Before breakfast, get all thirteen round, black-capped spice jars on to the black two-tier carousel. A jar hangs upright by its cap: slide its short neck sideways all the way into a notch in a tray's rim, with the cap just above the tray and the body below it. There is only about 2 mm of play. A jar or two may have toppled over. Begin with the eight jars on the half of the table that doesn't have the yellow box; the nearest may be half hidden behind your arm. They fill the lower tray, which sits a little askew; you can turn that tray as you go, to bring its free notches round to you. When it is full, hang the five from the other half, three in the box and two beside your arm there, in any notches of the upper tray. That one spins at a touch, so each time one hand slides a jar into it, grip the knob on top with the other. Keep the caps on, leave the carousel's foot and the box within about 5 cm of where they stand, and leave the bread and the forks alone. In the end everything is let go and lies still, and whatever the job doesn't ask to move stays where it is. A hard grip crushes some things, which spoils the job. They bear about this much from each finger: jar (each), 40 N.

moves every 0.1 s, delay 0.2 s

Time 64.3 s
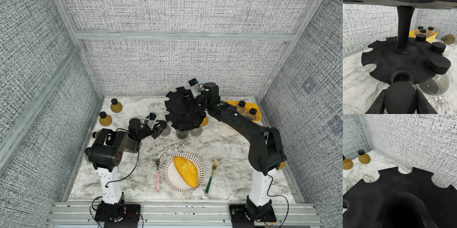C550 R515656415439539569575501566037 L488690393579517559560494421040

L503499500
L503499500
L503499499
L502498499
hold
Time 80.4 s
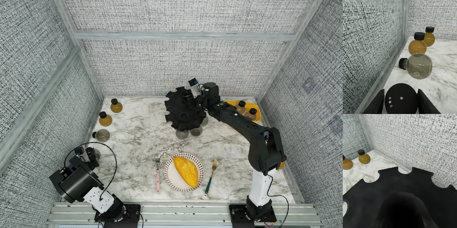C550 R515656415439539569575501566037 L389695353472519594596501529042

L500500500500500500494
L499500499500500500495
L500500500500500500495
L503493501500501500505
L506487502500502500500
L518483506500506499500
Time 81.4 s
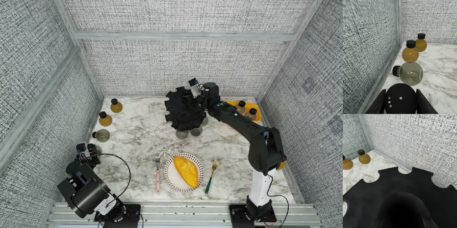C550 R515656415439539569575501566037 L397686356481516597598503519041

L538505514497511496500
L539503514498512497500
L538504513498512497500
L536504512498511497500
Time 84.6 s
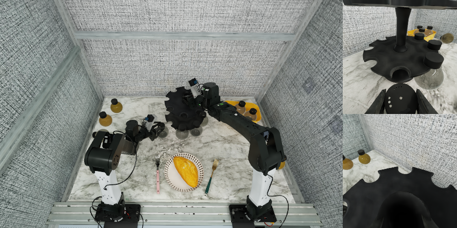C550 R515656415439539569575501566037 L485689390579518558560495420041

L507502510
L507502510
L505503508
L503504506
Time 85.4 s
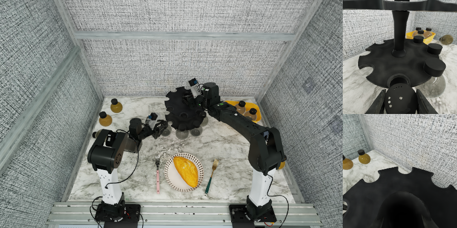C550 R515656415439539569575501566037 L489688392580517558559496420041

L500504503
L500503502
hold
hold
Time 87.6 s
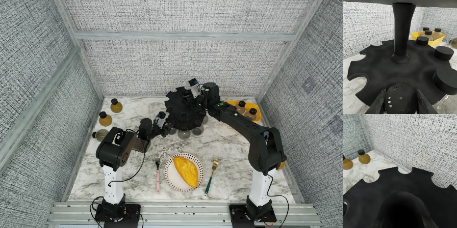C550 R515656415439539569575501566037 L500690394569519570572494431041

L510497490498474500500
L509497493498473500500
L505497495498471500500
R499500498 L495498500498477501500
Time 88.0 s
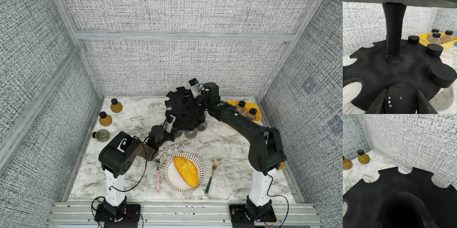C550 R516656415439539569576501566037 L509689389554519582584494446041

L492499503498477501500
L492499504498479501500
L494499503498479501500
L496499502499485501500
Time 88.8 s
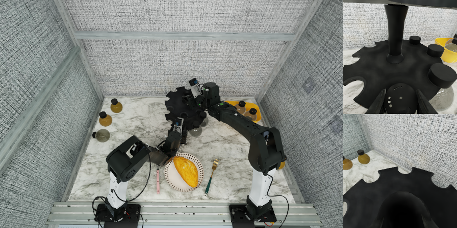C550 R516656415439539569576501566037 L512689389528522594596494473041

L500500501499488501500
L496500502500491501500
L492501502500493500500
L491501502500495501500
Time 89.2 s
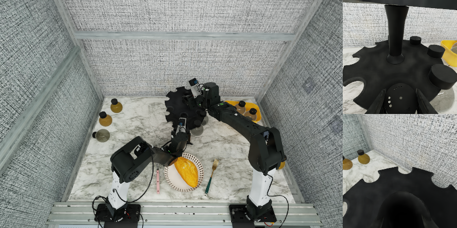C550 R516656415439539569576501566037 L515689388520522595598494480041

L493500502500496500500
L494500501500497501500
L495500501
L497500501
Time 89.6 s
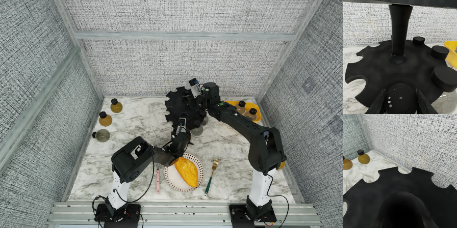C550 R516656415439539569576501566037 L514689388518522596598494483041

L498500501
hold
hold
hold
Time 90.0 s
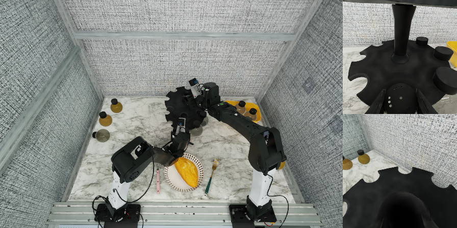C550 R516656415439539569576501566037 L513689389517522596599495484041

L500499500500500500527
L500499499500500500527
L499497493500499500518
L498494486
L491482483500497500500
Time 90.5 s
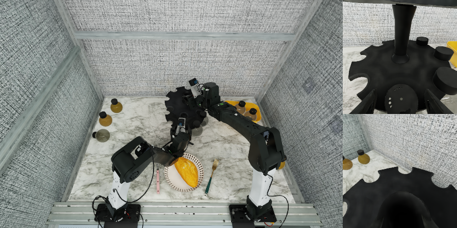C550 R516656415439539569576501566037 L513689389516522596599495485067

L484471481500496500500
L471468492501493499500
L460476503500492499500
L456491509499492501500
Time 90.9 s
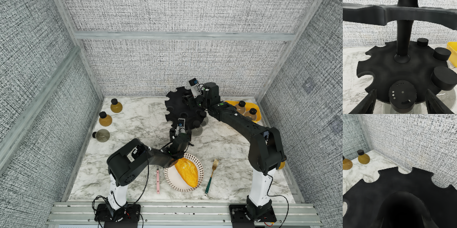C550 R516656415439539569576501566037 L510681385513521597599495488067

L451505513497491503500
L453509512497492503500
L455508510498493502500
L470503505499497501500
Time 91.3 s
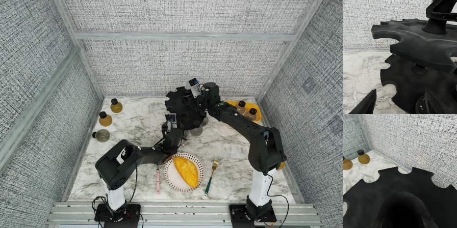C550 R516656415439539569576501566037 L497680390502521598600495499067

L471502506501497500500
L470500508502497500500
L462502511502495500500
L471501508501497500500
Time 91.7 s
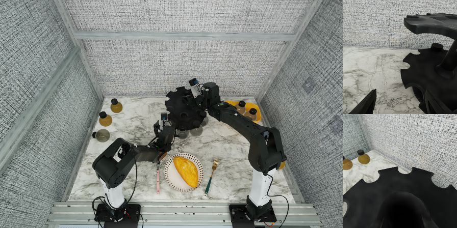C550 R516656415439539569576501566037 L486683393494523597600497507067

L473502508501497500500
L472505509501497501500
L465509512501495501500
L472510509500496502500
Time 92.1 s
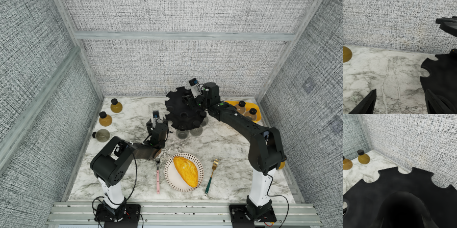C550 R516656415439539569576501566037 L475683397487522597599496514067

L473512510499496502500
L472511511499497502500
L465511515500495502500
L472508512500496502500
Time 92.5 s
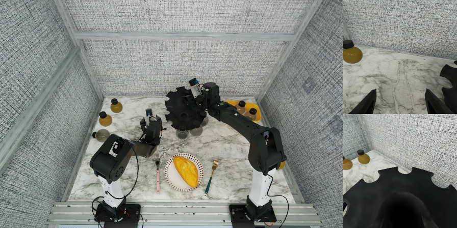C550 R516656415439539569576501566037 L463685402477522595597497524067

L475504514501496501500
L476498518502497501500
L469497523502495501500
L474498517501496501500
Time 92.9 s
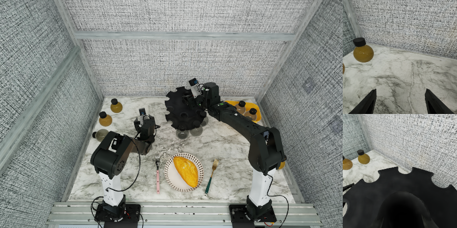C550 R516656415439539569576501566037 L454688405471522593595498531067

L475499516501496501500
L475499518500497501500
L469499523500495502500
L474501517499496502500
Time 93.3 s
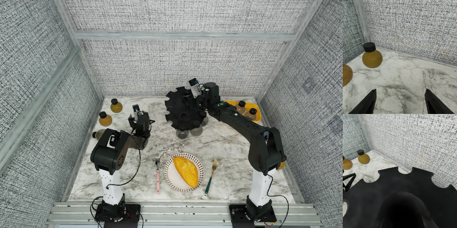C550 R516656415439539569576501566037 L443686412462520590592497539067

L474503516498496502500
L474503517497497502500
L468502522497495502500
L474503516497497502500
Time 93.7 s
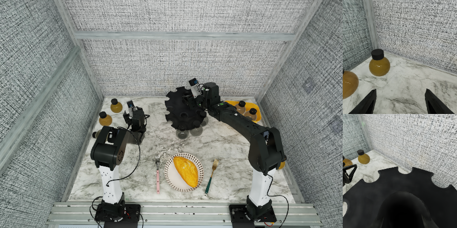C550 R516656415439539569576501566037 L435685417456518588589497545067

L473504516496497502500
L474506517496497502500
L468504523496496502500
L474506516496498501500
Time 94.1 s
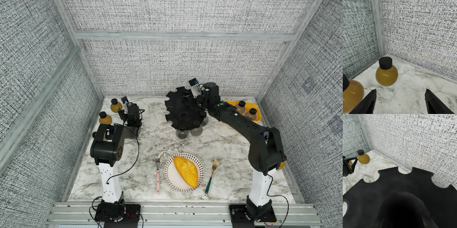C550 R516656415439539569576501566037 L423683424448517584585497553068

L476508515496498501500
L480509514496499501500
L481509518496500501500
L480510515496500501500
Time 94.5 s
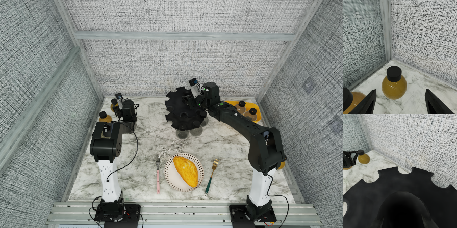C550 R516656415439539569576501566037 L415682429443517581582497558068

L486509510496500501500
L491511509496501501500
L494511509497502501500
L494512510497502501500
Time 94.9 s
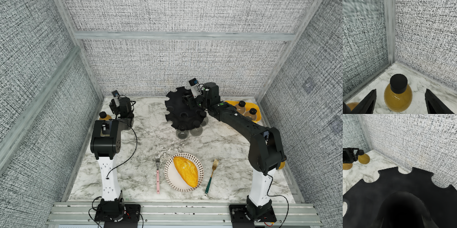C550 R516656415439539569576501566037 L410683432441518579580498560068

L492512509497501501500
L493510508497501501500
L493509508497501501500
L494509508497501501500
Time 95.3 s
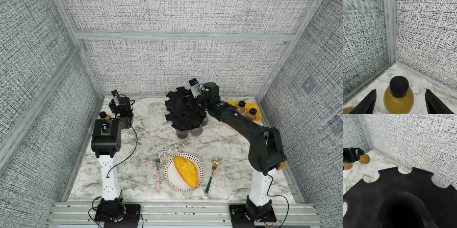C550 R516656415439539569576501566037 L408684434440518578579498561068

L495509506497502501500
L497510504497502501500
L498509502497502501500
L499508502498502501500
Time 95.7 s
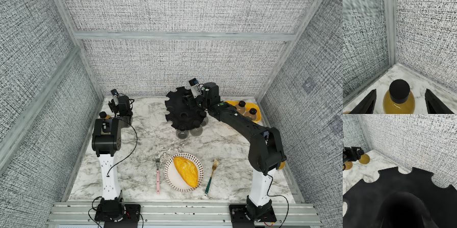C550 R516656415439539569576501566037 L406684436440518578579498562068

L499508502498502501500
L499508503498502501500
L499506502
L500502502
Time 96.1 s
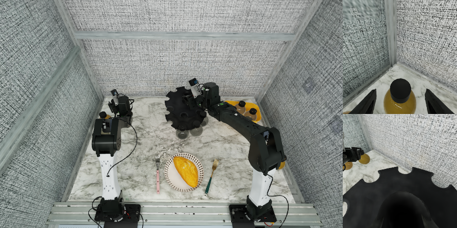C550 R516656415439539569576501566037 L406686436440519578579500561068

L501498501
L501497501
L500497501
L500497501
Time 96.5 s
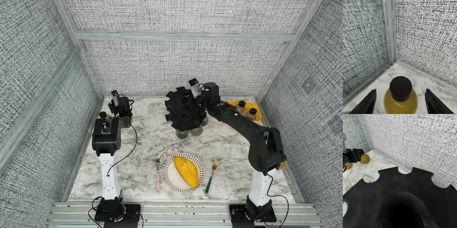C550 R516656415439539569576501566037 L406687436441520578580501560068

L500497501
L500498500
hold
hold
hold
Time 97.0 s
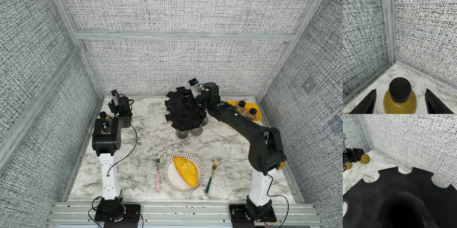C550 R516656415439539569576501566037 L406687436441519578580500560068

L497506503
L494511507
L491515510
L490517510
L492514508
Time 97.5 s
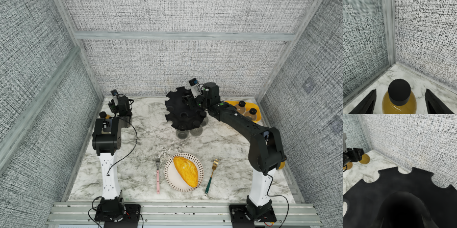C550 R516656415439539569576501566037 L404689438440519578580500561068

L496508506
L498504505
L498504505
L496506506
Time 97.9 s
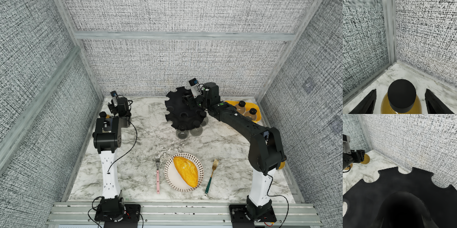C550 R516656415439539569576501566037 L403692440440519578580500561068

L495509506
L495511505
L497508503
L499505502
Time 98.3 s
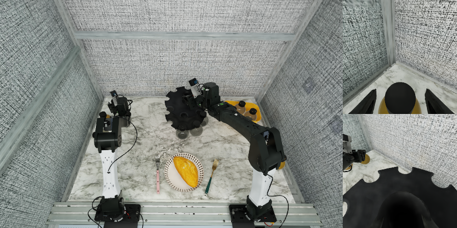C550 R516656415439539569576501566037 L402693442440519578580500561068

L500502501
hold
L499502501
L499502501
L499502501
L499503500
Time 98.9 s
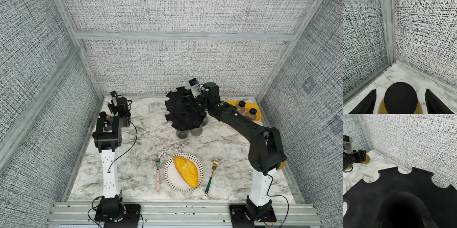C550 R516656415439539569576501566037 L401694442441519578580500560068

L500502500
hold
hold
hold
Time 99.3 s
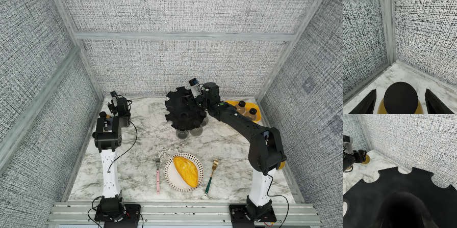C550 R516656415439539569576501566037 L401695442441519578580500560068

L500500500500500500495
L500500500500500500495
L500500500500500500490
L500500500500500500490
L500500500500500500490
